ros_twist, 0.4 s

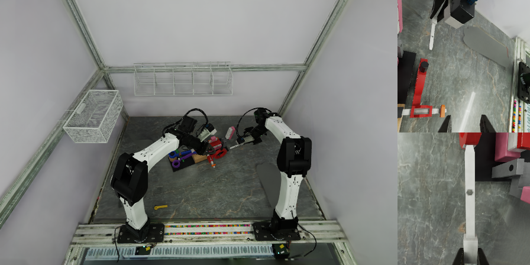R 450 -234 93, 11 34 -93, 88 40 25, 12. L 328 -21 195, 2 -81 -59, -82 -35 45, 29. Camera -114 58 871, 64 -2 -77, -2 -100 1

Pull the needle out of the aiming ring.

right_twist: {linear: {x: 0.060, y: 0.011, z: -0.047}, angular: {x: -0.08, y: 0.20, z: -0.04}}
right_gripper: {position: 0.000}
left_twist: {linear: {x: 0.056, y: -0.030, z: -0.040}, angular: {x: 0.23, y: -0.37, z: -0.08}}
left_gripper: {position: 0.030}
